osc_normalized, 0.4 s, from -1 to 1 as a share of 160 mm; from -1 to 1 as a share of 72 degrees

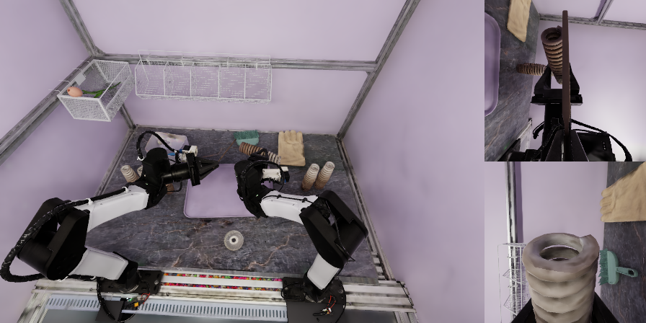R 407 -131 209, 93 -34 -11, -13 -2 -99, 46. L 330 44 241, 38 -92 -9, 12 -5 99, 5. Camera -107 -62 824, 62 1 -79, 4 -100 1

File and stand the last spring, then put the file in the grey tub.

[0.002, 0.003, -0.007, 0.001, 0.001, -0.002, 1.00, 0.000, -0.001, -0.007, 0.001, 0.002, -0.002, 1.00]
